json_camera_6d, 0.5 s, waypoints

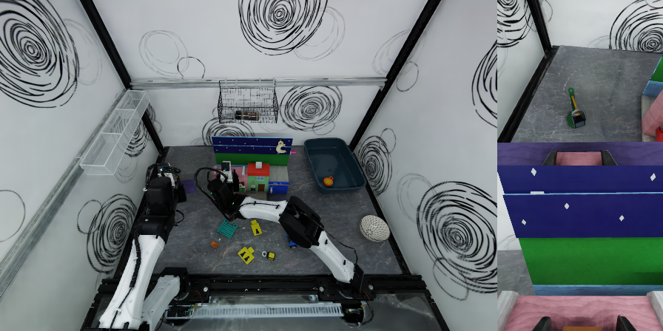R -88 31 917, 3 -65 76, 100 3 -2, 45. L -284 69 758, -22 -39 90, 97 -14 18, 28. Camera 890, 0 -64 -77
{"right": {"position": [-0.088, 0.031, 0.917], "rotation": [0.010, -0.759, -0.651, 0.999, 0.029, -0.019], "gripper": 0.045}, "left": {"position": [-0.284, 0.069, 0.758], "rotation": [-0.056, -0.912, -0.407, 0.975, -0.138, 0.176], "gripper": 0.028}}

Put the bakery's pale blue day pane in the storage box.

{"right": {"position": [-0.090, 0.033, 0.918], "rotation": [0.001, -0.760, -0.650, 1.000, 0.018, -0.019], "gripper": 0.042}, "left": {"position": [-0.284, 0.069, 0.758], "rotation": [-0.055, -0.912, -0.407, 0.975, -0.138, 0.176], "gripper": 0.000}}
